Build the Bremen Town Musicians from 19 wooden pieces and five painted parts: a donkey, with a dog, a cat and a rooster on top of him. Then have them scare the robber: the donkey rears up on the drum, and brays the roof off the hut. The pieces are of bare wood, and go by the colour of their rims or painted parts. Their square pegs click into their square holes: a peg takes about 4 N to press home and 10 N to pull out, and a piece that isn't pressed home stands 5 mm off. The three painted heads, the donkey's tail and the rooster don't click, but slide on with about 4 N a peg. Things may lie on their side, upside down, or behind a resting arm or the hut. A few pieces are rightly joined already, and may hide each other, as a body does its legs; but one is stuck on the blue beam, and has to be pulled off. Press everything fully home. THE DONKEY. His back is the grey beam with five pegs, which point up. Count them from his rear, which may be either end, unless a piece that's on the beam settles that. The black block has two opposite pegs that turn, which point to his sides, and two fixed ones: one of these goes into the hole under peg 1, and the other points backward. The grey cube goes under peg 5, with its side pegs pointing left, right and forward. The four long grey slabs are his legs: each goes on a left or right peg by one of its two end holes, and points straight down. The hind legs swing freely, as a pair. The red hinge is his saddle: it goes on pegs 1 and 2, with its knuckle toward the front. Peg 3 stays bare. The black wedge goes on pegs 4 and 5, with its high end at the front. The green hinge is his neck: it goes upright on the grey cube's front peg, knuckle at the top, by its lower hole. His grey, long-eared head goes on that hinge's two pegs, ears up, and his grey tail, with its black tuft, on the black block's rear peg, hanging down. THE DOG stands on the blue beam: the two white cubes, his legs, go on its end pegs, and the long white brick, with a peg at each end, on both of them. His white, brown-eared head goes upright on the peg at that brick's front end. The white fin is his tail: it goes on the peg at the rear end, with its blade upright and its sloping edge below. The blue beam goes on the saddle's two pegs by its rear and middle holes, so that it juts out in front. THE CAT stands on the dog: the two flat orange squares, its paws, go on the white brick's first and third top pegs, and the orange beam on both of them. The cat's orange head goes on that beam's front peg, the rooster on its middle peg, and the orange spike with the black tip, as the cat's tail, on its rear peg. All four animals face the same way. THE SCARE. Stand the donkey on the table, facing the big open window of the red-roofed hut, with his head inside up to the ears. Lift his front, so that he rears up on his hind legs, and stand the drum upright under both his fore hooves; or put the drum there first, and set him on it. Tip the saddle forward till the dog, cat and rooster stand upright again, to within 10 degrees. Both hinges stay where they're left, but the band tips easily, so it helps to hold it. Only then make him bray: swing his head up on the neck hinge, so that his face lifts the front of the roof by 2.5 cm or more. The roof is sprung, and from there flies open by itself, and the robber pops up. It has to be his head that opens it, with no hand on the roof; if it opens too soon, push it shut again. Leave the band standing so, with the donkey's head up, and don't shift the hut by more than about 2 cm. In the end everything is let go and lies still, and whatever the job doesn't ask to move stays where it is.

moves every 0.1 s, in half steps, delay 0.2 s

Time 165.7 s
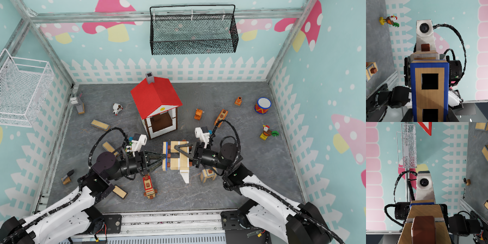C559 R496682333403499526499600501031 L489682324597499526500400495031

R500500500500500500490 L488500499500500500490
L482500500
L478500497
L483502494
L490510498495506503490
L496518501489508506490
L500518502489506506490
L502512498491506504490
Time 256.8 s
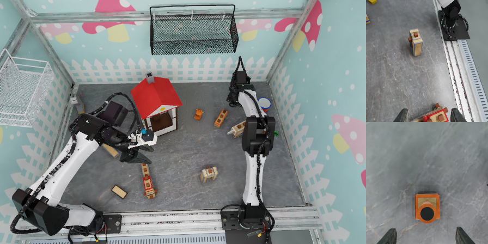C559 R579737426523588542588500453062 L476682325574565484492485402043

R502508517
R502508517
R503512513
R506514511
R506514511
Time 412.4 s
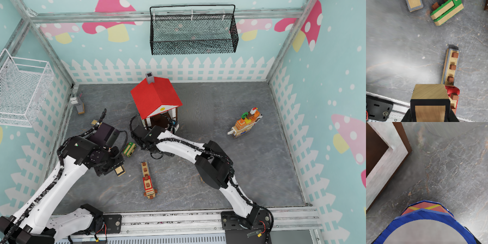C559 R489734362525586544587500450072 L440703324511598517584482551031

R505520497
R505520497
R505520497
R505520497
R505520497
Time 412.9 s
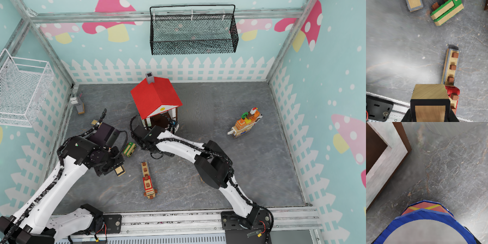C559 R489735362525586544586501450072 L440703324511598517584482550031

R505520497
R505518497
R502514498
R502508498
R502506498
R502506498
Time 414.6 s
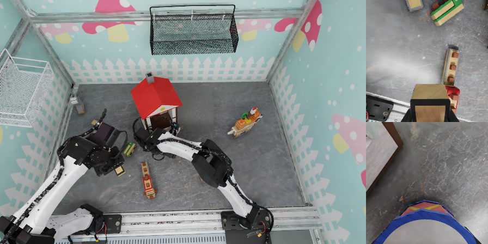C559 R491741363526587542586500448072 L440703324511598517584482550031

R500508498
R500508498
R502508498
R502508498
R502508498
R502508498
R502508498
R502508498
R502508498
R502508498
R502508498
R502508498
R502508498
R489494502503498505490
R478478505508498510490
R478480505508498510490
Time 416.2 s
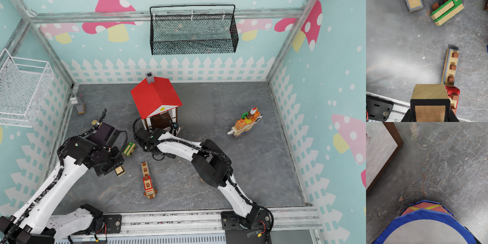C559 R490742363526587543586499449072 L440703324511598517584482550031

R480480506508498510490
R482480506508498510521
R482480506506500510521
R482480506506500510519
R485476505507500508500
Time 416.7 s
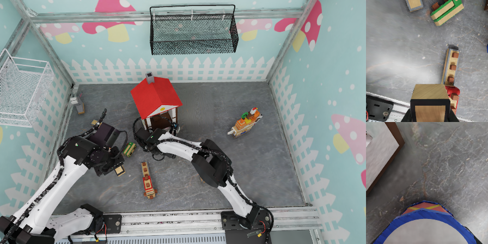C559 R490742363525587543586500449082 L440703324511598517584482550031

R485476503505500507500
R487476503505500507500
R486466499505500507500
R481456492505500507500
R476434480505500507500
R471412473505500507500
R464392459506500510500
R466382452504500509500
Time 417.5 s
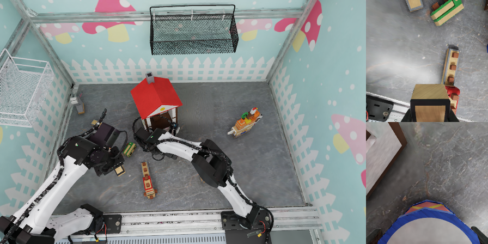C559 R489741363525587543586501449092 L440703324511598517584482550031

R485404458503502505500
R501426469500506500500
R515446477499508496500
R512454484500506498500
R505462487
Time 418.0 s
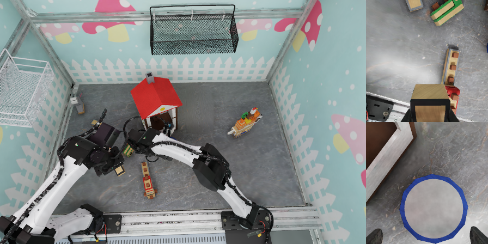C559 R485730357526587542586499450092 L440703324511598517584482550031

R500468490
R497468493505502505500
R495468495505502505500
R495468495505502507500
R495468495505502505500
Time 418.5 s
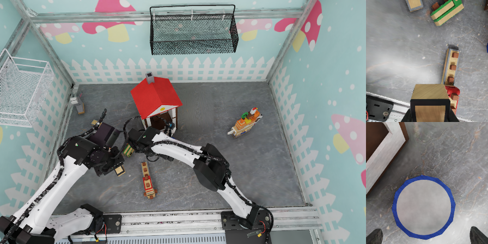C559 R487730356528587541586497449092 L440703324511598517584482550031

R495468495505502505500
R495468495505502507500
R495468495505502505500
R495468495505502505500
R495468495505502505500
R495468495505502507500
R495468495505502507500
R493468494505502507500
R493468494505502505500
R493468494505502505500
R493468496505500507500
R493470496505500505500
R493472494505500505500
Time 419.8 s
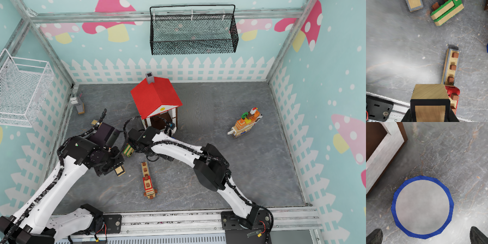C559 R487729356528587541585497448092 L440703324511598517584482550031

R493472496505500505500
R493472496505500505500
R493472496505500505500
R493472494505500505500
R493472496505500505500
R493472496505500505500
R494472499505500505500
R494472499505500505500
R499462494505500507500 L492498510502498502490
R503450488504500509500 L483496521503496505490
R514428474506500511500 L480494526503496507490
R523406460507500514500 L479490530505498507490
R523414460508500512500 L486486526507500506490
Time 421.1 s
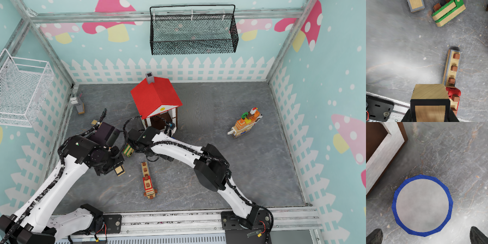C559 R487727355527587541585498448092 L438705325508598516584484552031

R522416456510498510495 L493484523507504506490
R526424448510496508495 L498486520507506506490
R531426441511494506500 L499488522505508505490
R527420434517490506500 L510494521503512505490
R521420433521488505500 L518496520501516504490
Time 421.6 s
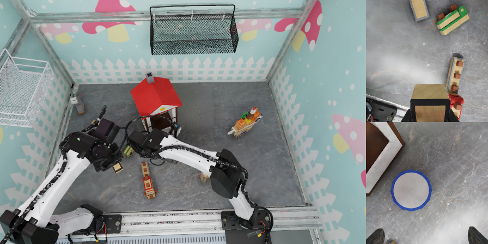C559 R491715347522587544587504450088 L437704327505599516585487552031

R517426432526488504500 L524498520501516504490
R498444432529484498494 L537502520500520502490
R486460433534480495494 L545508520498522502490
R484470451530482494500 L540506521500518500490
R476482458530482494500 L542508524500516498490
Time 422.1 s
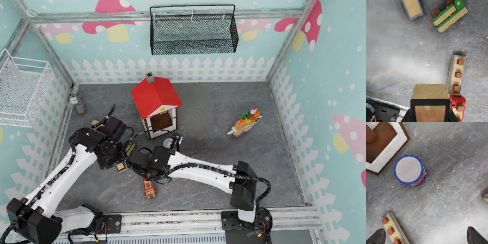C559 R491704332514582555592510462084 L441707329502599511589493544031

R465488464532482495500 L542510524500516498490
R464494468530484494500 L542510525500514498490
R452512459528480492500 L543514526498514498490
R447520462526482491500 L541516527498510498490
R439522460528480492500 L543516530499510496490
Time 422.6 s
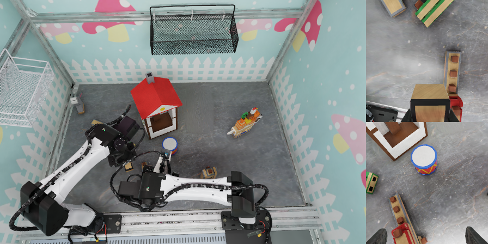C559 R483704319507573568597510479083 L448712331500600505594498535031

R435524459528480494500 L541520529499508496490
R434524457528480496500 L540522531499508496490
R439522460525480497500 L538522531499506496490
R446524466523482499500 L534524530499506496490
R453520469521484498500 L529522529
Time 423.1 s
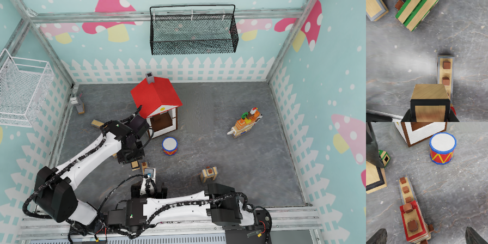C559 R473712309503565576600503493083 L453718335498600501595502532031

R458516476518486500500 L525518526501504496490
R465510482516490500500 L524512522
R474504488514492501500 L521514517
R477500491512492501500 L519514514
R483498494512494501500 L516516512501502496490
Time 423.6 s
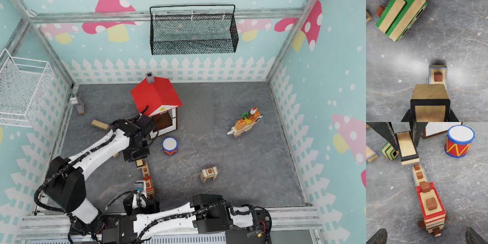C559 R466719303498560580600500502083 L456724339497600500595503530031

R483498494510494500500 L511518506
R485498495510494500500 L510518502
R488496497510496500500 L507518497
R490492498510496500500 L506520493
R490490500508496500500 L506522493
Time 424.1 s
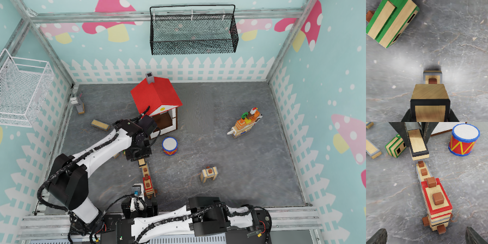C559 R465721301497558581600499504083 L457726340498600501595502530031

R492490500508496500500 L505518495
R494490501508496500500 L507510497
R494490501508496500500 L507508497
R494492501508496500500 L505506497
R494492501508496500500 L503506497
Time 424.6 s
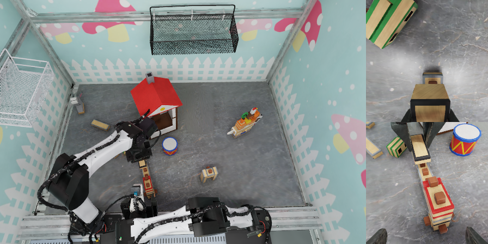C559 R464721301497558581600500504083 L458729340498600501596502529031

R494492501508496500500 L503506495
R494492501508496500500 L503506495
R494492501508496500500 L503506495
R496492501508496500500 L503506495
R496494499506498499500 L503506495
L503506497
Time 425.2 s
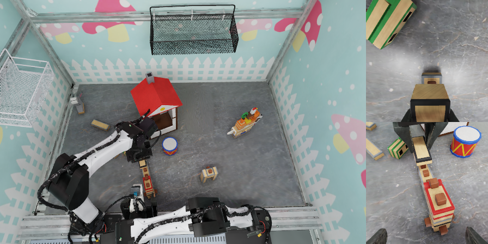C559 R464720301496556583600500505083 L458729340498600501596501529031

L503504497
hold
hold
hold
hold
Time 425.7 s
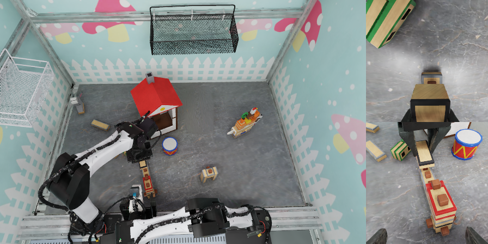C559 R463720301495555583600500506083 L458729339498600500596502529031

hold
hold
hold
hold
L502502498502500498490
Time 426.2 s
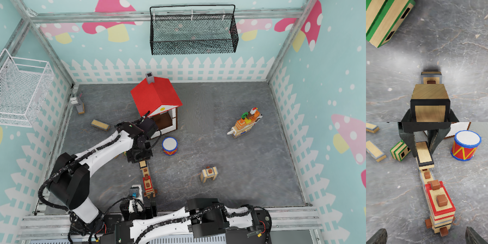C559 R463720301496555584600499506082 L458730339499600500596501529031

L507502497503498497490
L509506496503498495490
L511506498505498495490
L508502502505498495490
L507500504505498495490
L505502505
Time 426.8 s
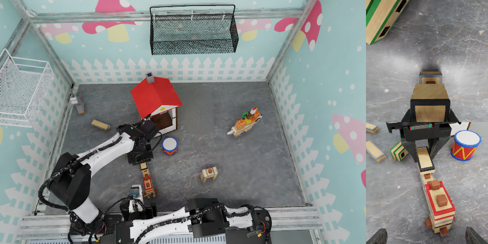C559 R463720301496555584600499506082 L459733338499600499596501529031

L503506503502498498490
L502506502
L503502503
hold
L500500502
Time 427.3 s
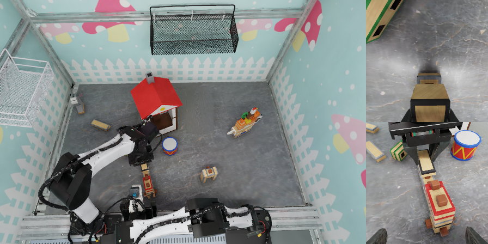C559 R463720301496555584600499506082 L459734338500600500596500529031

L499498504
L497498503
L497498503
L497498503
L497498503
L497498503
L499498504
L500502502502504500490
L502504500500506500490
L502504500500506500490
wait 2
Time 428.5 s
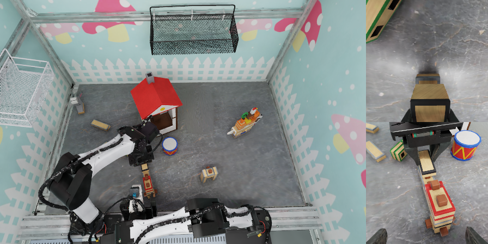C559 R463720301496555584600499506082 L460734338500600501596500529031

hold
hold
hold
hold
hold
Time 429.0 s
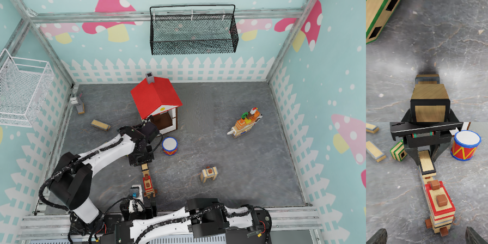C559 R463720301496555584600499506082 L460734338500600500596500527031

hold
hold
hold
L500500500500502500490
hold
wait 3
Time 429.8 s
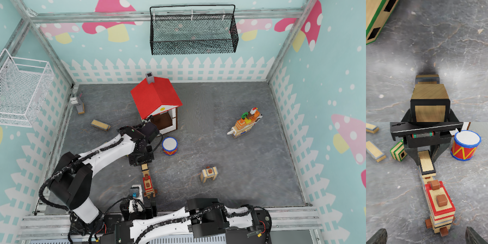C559 R463720301496555584600499506082 L460734338500600500597500526031

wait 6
L498496502504496501490
L495492505506492501490
L495492505506492501490
L495490505506492501490
L497490505506494501490
L495490505504494501490
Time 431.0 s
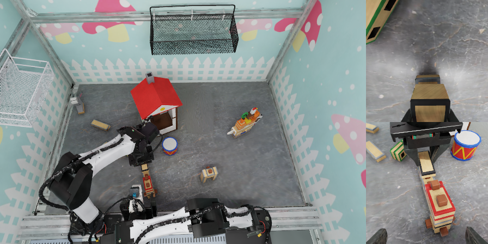C559 R463720301496555584600499506082 L460735338500600500596500527031

L497492503502498500490
L500496500500500498490
hold
L502496500
L500496500
L500496500
L500496502
L500496502
L500496502
L500496500
L500496500
L500496500
L500496500
L502494500
L502494500
L502494502
L500494502
L500494502
L502494500
L502494500
L502494502
L500494502
L500494502
L502494500
L502494500
L502494500
L500494502
L499506496500498500490
L496516491498496502490
L494528480493496503490
L490536469487498503490
L489536465482498506490
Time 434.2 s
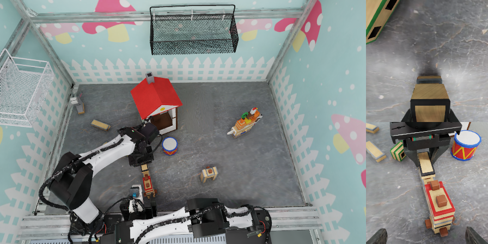C559 R463720301496555584600499506082 L459736337500600500596500528031

L484546451477498509490
L481548445473498510490
L479548438471500512490
L479548438471500512490
L479548438471500512490
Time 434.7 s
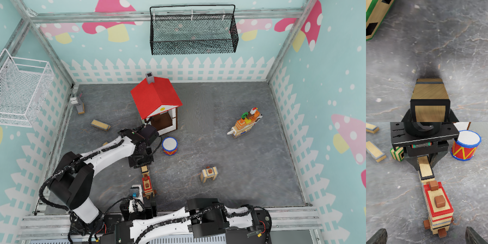C559 R463720301496555584600499506082 L459738337500600500596500528030

L480548442467500511490
L479548446463498508490
L479546446463498508490
L481548445463500508490
L481548436473500512490
L481548428481502514490
L476548431481500514490
L478548434476500515490
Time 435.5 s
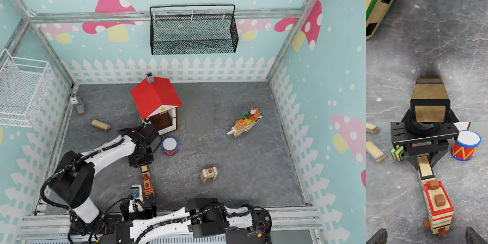C559 R463720301496555584600499506082 L459738337500600499596500528031

L482540451477498513490
L485532464479498510490
L490526473482498508490
L491526476482498506490
L495512493491498504490
L502498511500496500490
L502500509
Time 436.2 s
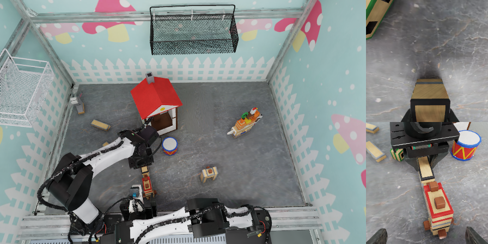C559 R463720301496555584600499506082 L459738336500600501596499528031

L505500507
L505500507
L505500507
L505500507
L505500507
L503500505
L503500503
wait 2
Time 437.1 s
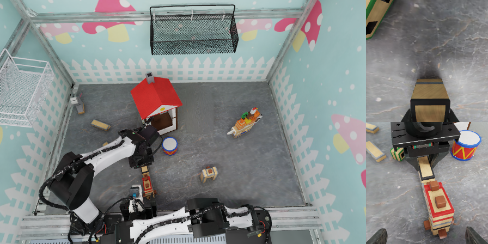C559 R463720301496555584600499506082 L459738336499600500596500528031

hold
hold
hold
hold
hold
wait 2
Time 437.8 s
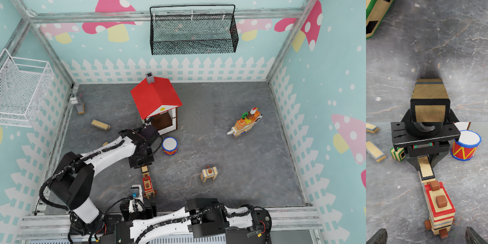C559 R463720301496555584600499506082 L459738337499600500596500529031

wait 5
L502500502502500498534
L500500502502500498534
L500500502500500498527
L495500495
L492498490
L492498490
L490498490
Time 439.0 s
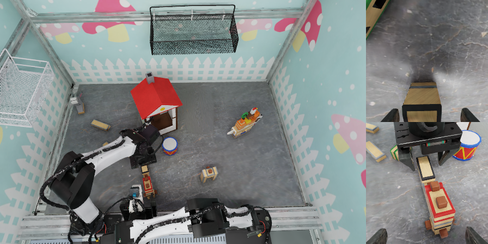C559 R463720301496555584600499506082 L461738338501600502596498529063

L490486490
L490476490
L490458490
L490440490
L474430478499500506500
L458422466498500508500
R500500502 L430438454500500510500
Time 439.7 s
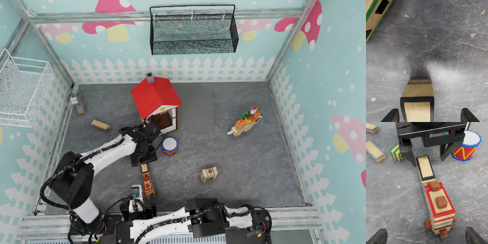C559 R463720301496555584600499506082 L462734339502600502596498529063

R501500504498500500500 L410456452502498511500
R501498506 L392480450503498513500
R501498506 L412494454501502515500
R505488532484500488500 L417506476506502510500
R508480557472498479500 L417514496513502505500
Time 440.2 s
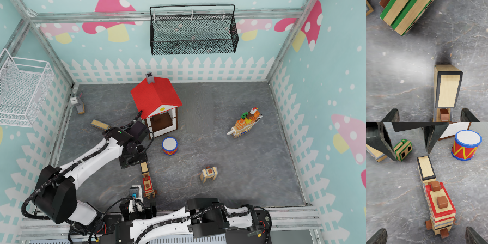C559 R463720301495555584600499506082 L449726333500600504594499533063

R510472576458494475500 L415516522520500500500
R510464586452492475500 L427510543527502500500
R505464571451482481505 L444502568531508499500
R501470553452474485505 L450500577533510499500
R499480533459472489500 L461498567527510500500
